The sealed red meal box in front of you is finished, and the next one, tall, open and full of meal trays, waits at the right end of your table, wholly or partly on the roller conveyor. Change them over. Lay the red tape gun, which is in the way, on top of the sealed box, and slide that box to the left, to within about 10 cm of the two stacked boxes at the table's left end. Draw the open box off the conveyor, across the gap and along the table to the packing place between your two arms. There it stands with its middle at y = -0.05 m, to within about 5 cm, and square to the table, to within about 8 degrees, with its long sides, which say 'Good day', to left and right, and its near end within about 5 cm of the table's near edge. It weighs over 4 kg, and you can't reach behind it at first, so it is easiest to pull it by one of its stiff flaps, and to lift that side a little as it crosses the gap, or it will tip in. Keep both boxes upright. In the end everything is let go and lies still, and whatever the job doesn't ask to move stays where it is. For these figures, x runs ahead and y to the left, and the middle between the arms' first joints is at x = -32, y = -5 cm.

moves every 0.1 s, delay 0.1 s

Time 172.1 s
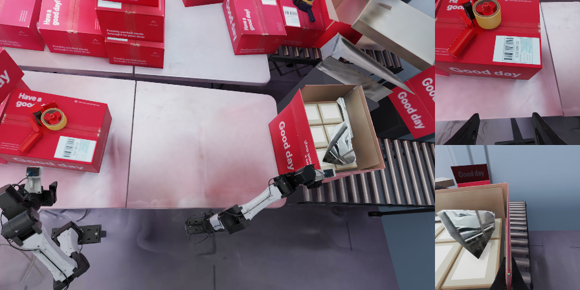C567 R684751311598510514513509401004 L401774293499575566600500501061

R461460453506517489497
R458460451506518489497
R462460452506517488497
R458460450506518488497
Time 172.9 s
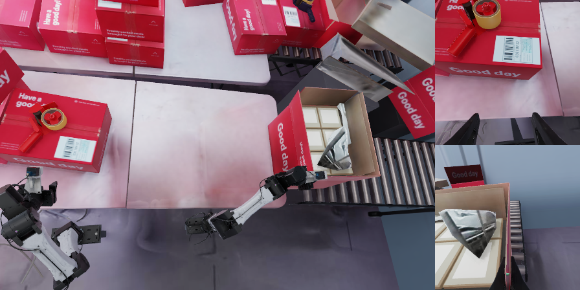C567 R674751308599510508507509401005 L401774293499575566600500501061

R464460450506517488497
R459461448506518489497
R463461450506517488497
R459462448506518489497
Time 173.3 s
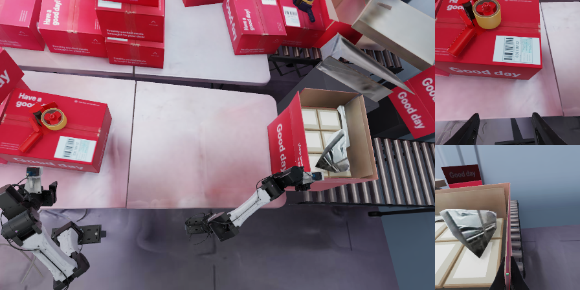C567 R671751306599511506505509401005 L401774293499575566600500501061

R464462450506517488497
R460463449506518489497
R464462450506517488497
R461464449506518488497
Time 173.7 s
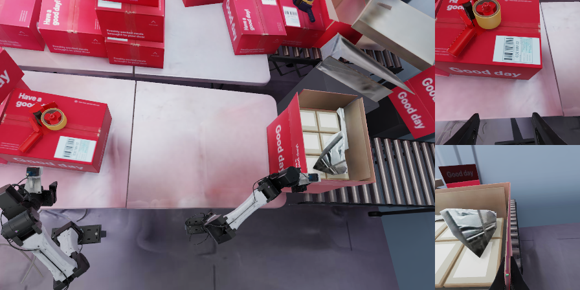C567 R667751304599511504503509400005 L401774293499575566600500501061

R457465447506518489497
R461465448505518489497
R459466446505518489496
R457466446505519489496
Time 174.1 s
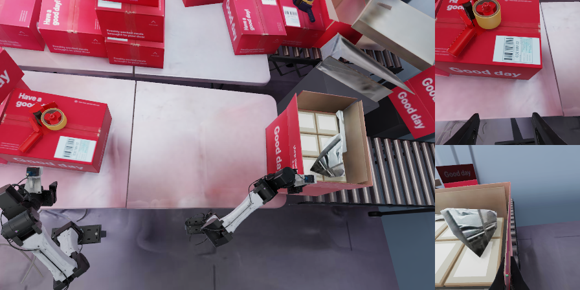C567 R662751302599512502501509400005 L401774293499575566600500501061

R462466449505518489496
R460467447505518489496
R458468446505518489496
R462468448505518489497
